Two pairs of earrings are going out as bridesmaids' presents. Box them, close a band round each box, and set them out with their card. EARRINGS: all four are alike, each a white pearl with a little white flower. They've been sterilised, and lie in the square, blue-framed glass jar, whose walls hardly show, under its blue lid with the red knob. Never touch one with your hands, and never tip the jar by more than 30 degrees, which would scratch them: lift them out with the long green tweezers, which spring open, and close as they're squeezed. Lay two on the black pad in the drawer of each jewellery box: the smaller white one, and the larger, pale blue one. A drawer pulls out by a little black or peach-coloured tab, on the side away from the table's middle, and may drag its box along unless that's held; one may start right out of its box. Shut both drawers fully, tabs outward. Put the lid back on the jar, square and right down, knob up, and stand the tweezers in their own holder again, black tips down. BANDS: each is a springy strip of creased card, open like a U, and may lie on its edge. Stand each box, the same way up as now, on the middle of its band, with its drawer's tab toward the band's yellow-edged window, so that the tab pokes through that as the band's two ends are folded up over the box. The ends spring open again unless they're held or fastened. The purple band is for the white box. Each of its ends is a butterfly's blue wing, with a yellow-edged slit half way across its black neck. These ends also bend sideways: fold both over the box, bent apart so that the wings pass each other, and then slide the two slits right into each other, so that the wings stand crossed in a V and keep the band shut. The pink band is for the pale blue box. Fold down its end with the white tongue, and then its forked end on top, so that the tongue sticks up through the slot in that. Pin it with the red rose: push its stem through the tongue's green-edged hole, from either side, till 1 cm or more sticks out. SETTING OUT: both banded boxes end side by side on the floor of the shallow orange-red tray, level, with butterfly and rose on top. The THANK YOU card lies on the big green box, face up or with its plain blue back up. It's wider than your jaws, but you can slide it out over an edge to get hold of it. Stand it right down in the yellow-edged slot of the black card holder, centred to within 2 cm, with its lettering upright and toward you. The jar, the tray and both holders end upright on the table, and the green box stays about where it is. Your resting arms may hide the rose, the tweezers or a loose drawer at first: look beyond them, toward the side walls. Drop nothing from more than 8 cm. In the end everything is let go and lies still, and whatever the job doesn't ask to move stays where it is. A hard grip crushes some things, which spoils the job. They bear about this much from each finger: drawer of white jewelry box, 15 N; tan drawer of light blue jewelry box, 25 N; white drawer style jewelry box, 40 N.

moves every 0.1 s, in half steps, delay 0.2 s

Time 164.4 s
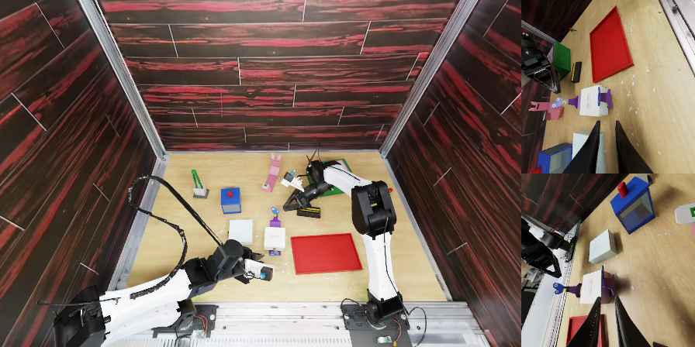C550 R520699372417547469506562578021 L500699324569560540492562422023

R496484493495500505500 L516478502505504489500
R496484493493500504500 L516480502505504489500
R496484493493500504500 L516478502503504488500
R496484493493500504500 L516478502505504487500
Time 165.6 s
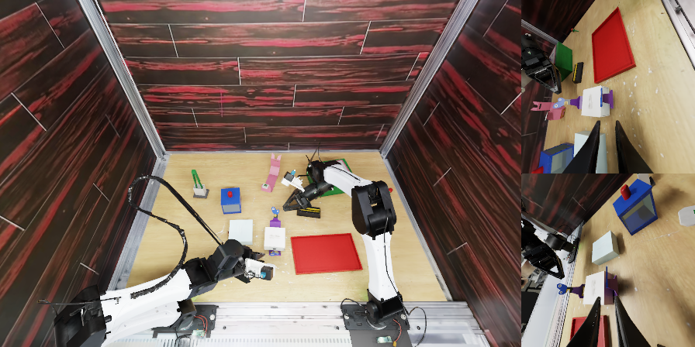C550 R520698371416545469505564577021 L500698324570559541493562422023

R498494499 L513480499503504488500
R498494499 L513480499503504490500
R498494499 L511482499503504490500
R499494498 L511484499503504490500
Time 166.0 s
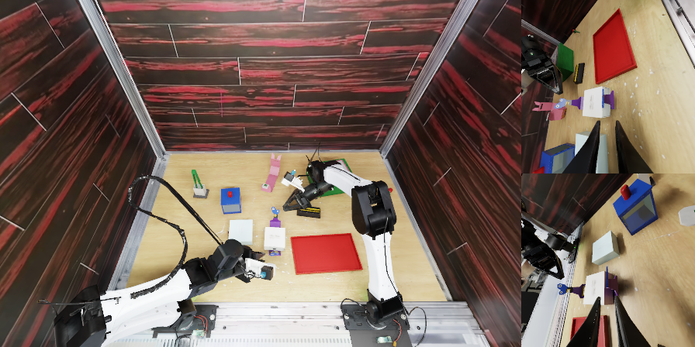C550 R520698371416545468505564577021 L500698324570558541493563423023

R499494498 L511484499503504490500
R499496498 L511482499503504490500
L511484499503504490500
L511484499503504490500
L511484499503504490500
L511484499503504490500
L511484499503504490500
L509486498502504492500
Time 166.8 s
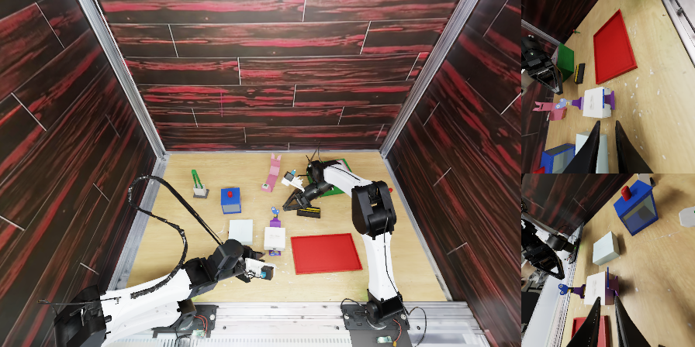C550 R520698371416544468505565576021 L501698324571558541494563423023

L507490498
L503494497
L502496499
hold
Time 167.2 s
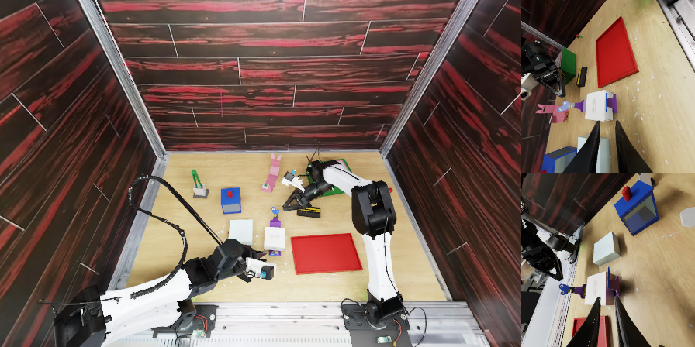C550 R520697371416544468505565576021 L502696324573555541494564423023

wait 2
R483502495 L515494506501500496500
R463504490504498501500 L531488514504502493500
R461508490 L537494518503502495500
R461510484 L539492516503502495500
R468508488 L537486516504502493500
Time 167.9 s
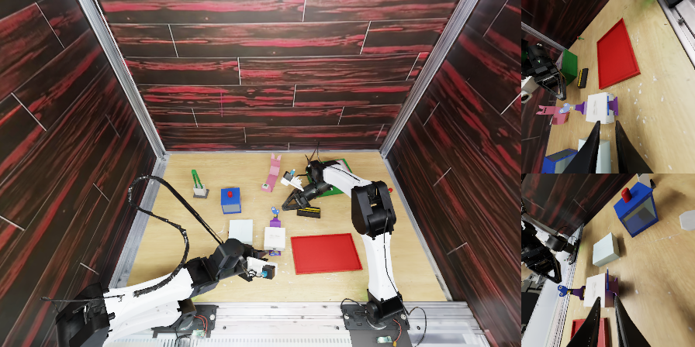C550 R516699370416544467504564576021 L504699326573556540493563423023

R475504493 L539478516507502489500
R482496497 L535482517506500491500
R488492497 L533486515504500493500
R498494501502502501500 L526484513504500493500
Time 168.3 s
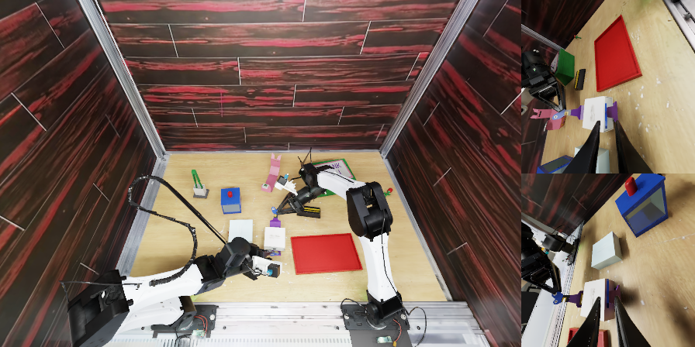C550 R513701369416544467504565576021 L507700327573555540493564423023

R504498501 L519480513504498493500
R504498501 L508490508503498497500
R504498499 L499506504499498502500
L499508504
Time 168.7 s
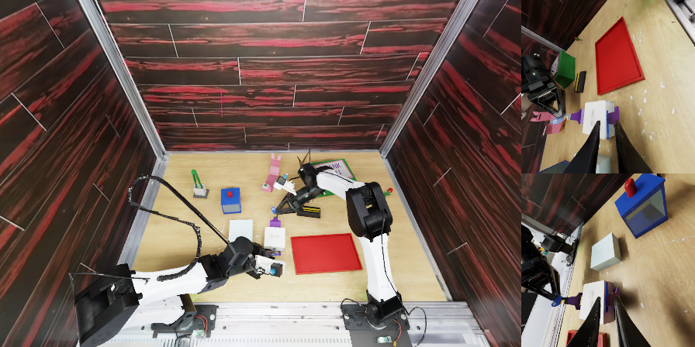C550 R513701369416544468504564576021 L509700328574554540494565424023

L497508503
R501498496 L499508502
R501498496 L499506502
L499506502
